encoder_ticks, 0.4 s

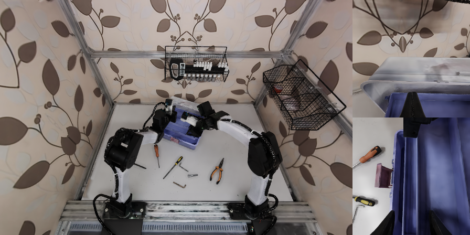R joints 29 110 87 -37 -20 -32, 390 -24 143, 26 54 -80, 91 -42 1, 46. L joints -25 115 64 44 0 0, 520 68 196, 90 -42 -11, -42 -91 0, 0. Camera -127 45 885, 64 1 -77, 1 -100 -1
2373,3297,3042,1632,1819,1686,46,1766,3356,2777,2549,2053,2052,0

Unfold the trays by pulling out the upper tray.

2373,3297,3041,1632,1819,1686,1,1766,3356,2776,2549,2053,2052,0
